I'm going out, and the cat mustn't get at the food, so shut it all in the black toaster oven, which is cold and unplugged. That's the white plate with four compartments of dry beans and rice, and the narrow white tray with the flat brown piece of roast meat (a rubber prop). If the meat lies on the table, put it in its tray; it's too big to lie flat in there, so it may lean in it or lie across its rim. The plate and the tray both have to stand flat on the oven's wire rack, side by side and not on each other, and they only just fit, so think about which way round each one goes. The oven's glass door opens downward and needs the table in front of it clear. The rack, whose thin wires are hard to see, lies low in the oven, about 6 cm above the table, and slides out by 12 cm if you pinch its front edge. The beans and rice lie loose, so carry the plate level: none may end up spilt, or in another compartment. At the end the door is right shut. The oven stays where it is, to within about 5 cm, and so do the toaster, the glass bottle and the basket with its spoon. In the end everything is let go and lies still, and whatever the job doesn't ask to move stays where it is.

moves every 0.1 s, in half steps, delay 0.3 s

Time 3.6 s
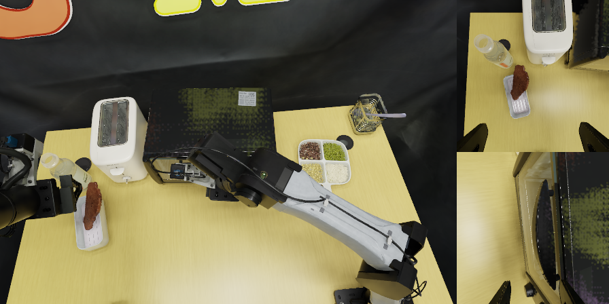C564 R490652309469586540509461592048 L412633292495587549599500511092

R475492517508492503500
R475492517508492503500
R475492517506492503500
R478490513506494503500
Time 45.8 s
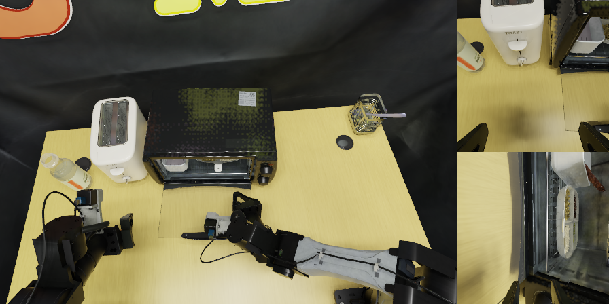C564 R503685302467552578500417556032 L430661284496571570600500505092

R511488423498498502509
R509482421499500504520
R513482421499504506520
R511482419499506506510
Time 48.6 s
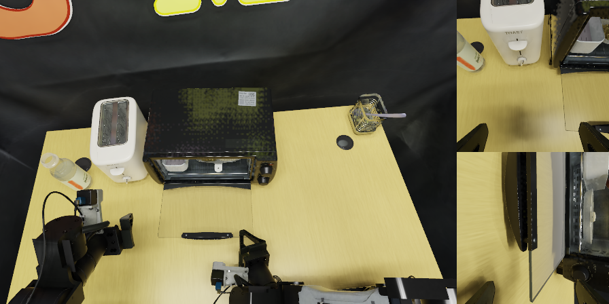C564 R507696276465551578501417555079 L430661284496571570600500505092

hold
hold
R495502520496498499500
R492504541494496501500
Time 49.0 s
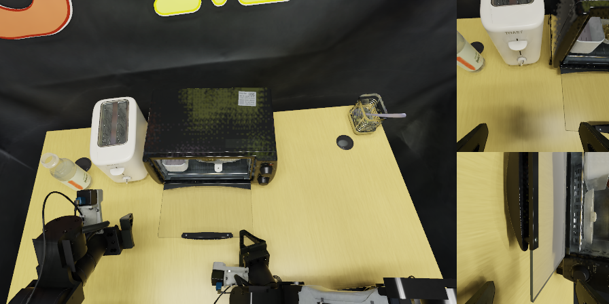C564 R507696276465551578500417555079 L430661284496571570600500505092

R495504564
R498504568499494494500
R495464552501492494500
R487422535500492498500
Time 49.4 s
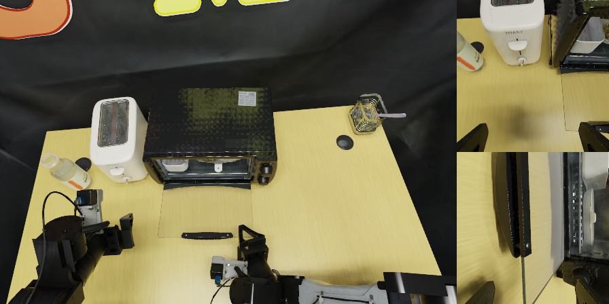C564 R506696281464552578504418556079 L430661284496571570600500505092

R481372524501492508500
R464322523505494523500
R465348519507498525500
R469346532511500526500
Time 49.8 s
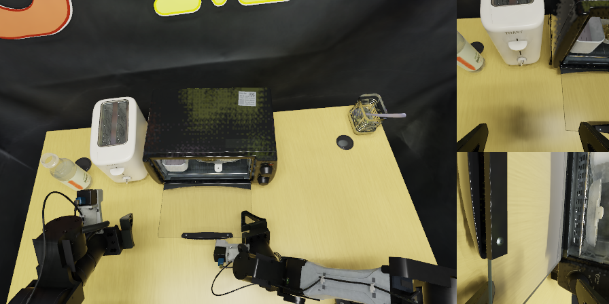C564 R509695289468556576496419558079 L430661284496571570600500505092

R475342545511502524500
R478356541511502526500
R482344558512504528500
R486342571513504524500
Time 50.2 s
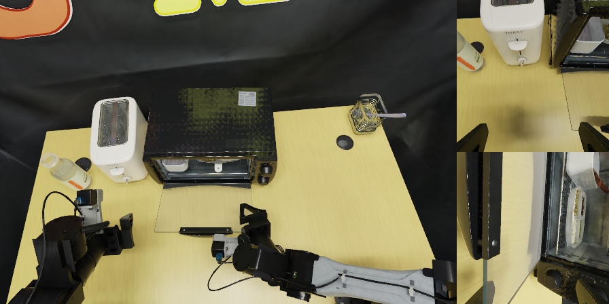C564 R508683291466558574493420560079 L430661284496571570600500505092

R488362559513502522500
R489378567514502518500
R489394577510502512500
R490402573510504512500
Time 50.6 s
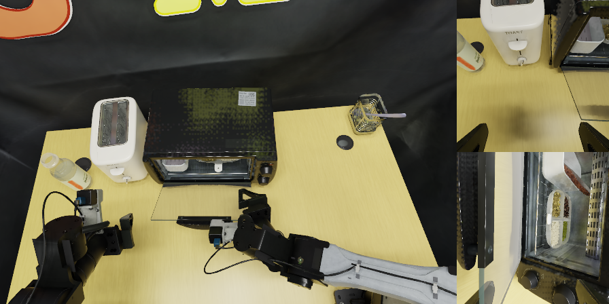C564 R506671298465557574496420560080 L430661284496571570600500505092

R491406581512504512500
R492418584511502510500
R492428568509502509500
R492438557509502507500
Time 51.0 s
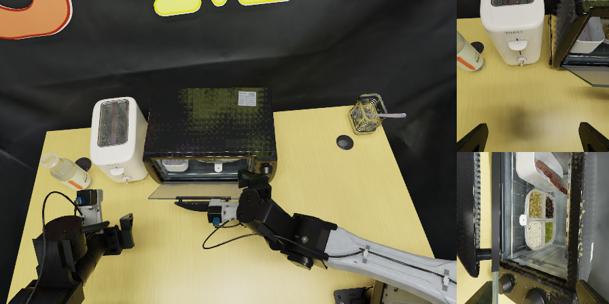C564 R506664306464556574497420560080 L430661284496571570600500505092

R493446550507500507500
R492446553507500507500
R492448555507500509500
R492448555507500507500
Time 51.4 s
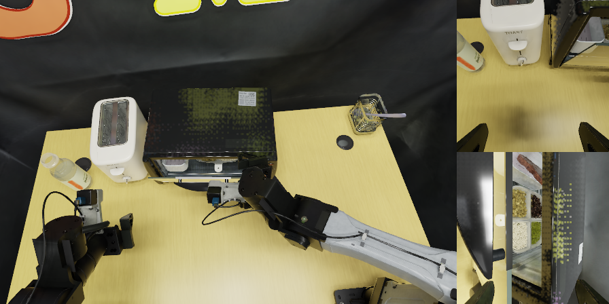C564 R506659316464555575498419558080 L430661284496571570600500505092

R492450553507500507500
R492452539507500507500
R493454523507500507500
R501466518507504505500
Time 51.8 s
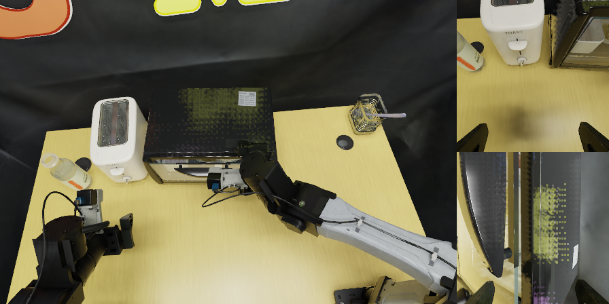C564 R506657323464555576499419558080 L430661284496571570600500505092

R510480518508508503500
R510480518506508503500
R510480518506508503500
R508442487509506509500
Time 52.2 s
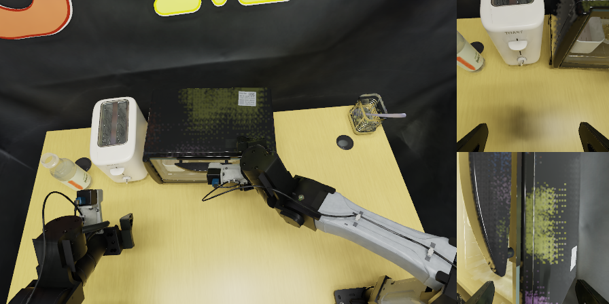C564 R505657326464555575497419558080 L430661284496571570600500505092

R506406454510506516500
R507382422510506516500
R504362398511506520500
R503386424511508520500
R506418456508510517500
R511450481505510511500
R508460483503508508500
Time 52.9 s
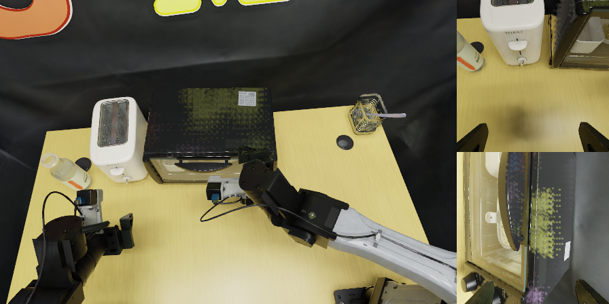C564 R506648314464555576496418557080 L430661284496571570600500505092

R505458480505506509500
R503460480505504507500
R505460480505504507500
R504460486505504509500
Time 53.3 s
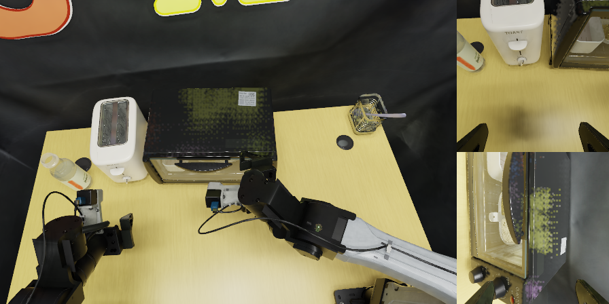C564 R507647310466554577497418557080 L430661284496571570600500505092

R505456491505504511500
R505456493505504511500
R503456492505504511500
R503456492505504511500
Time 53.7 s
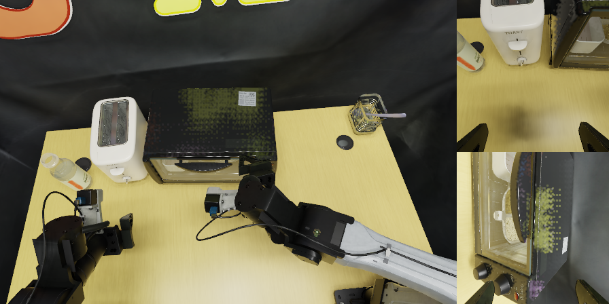C564 R507647308467555577496418557080 L430661284496571570600500505092

R503456492504502513500
R503458494504502513500
R503464496503502510500
R500478498
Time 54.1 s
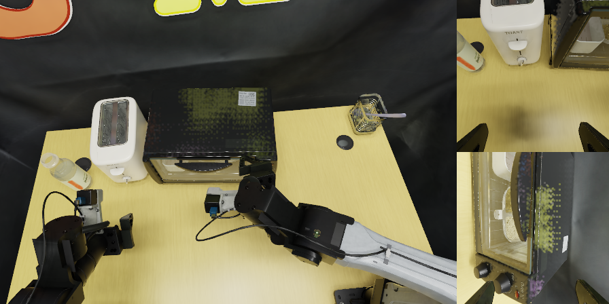C564 R507647308468555577496418557080 L430661284496571570600500505092

hold
R500506500
R498506500
R500506500
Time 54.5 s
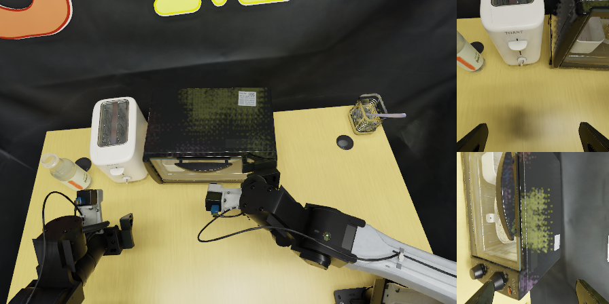C564 R507641307466552578502417555080 L430661284496571570600500505092

R498506500
R498504500
R500504500
R498504500
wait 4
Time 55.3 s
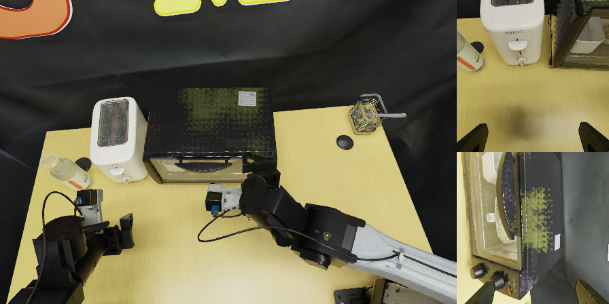C564 R507641307466552578501417556080 L430661284496571570600500505092

hold
hold
hold
hold
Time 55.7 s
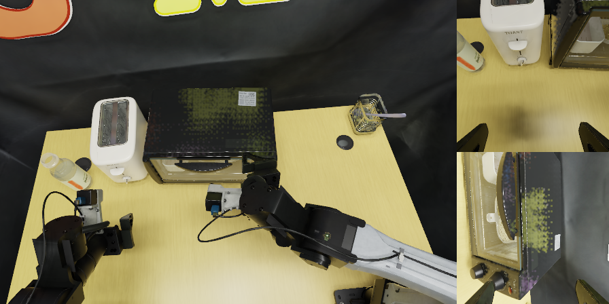C564 R507641307466552578501417556080 L430661284496571570600500505092

hold
hold
hold
hold
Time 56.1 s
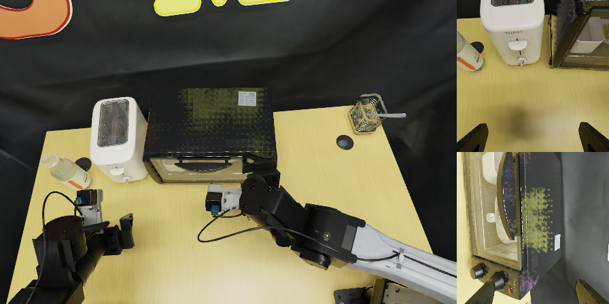C564 R507641307466552578501417556080 L430661284496571570600500505092

hold
hold
hold
hold
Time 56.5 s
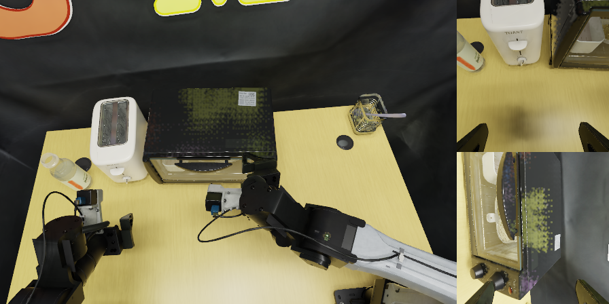C564 R507641307466552578501417556080 L430661284496571570600500505092

done
